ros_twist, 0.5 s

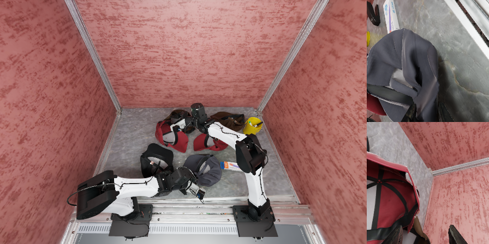R 445 116 212, 30 89 -35, 44 20 87, 46. L 140 -13 84, 31 -67 -67, -67 35 -65, 23. Camera -117 60 890, 63 -1 -77, 1 -100 1

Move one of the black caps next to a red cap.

right_twist: {linear: {x: -0.001, y: 0.046, z: -0.003}, angular: {x: -0.04, y: -0.11, z: 0.05}}
right_gripper: {position: 0.046}
left_twist: {linear: {x: 0.000, y: 0.003, z: -0.014}, angular: {x: 0.00, y: 0.01, z: 0.00}}
left_gripper: {position: 0.060}
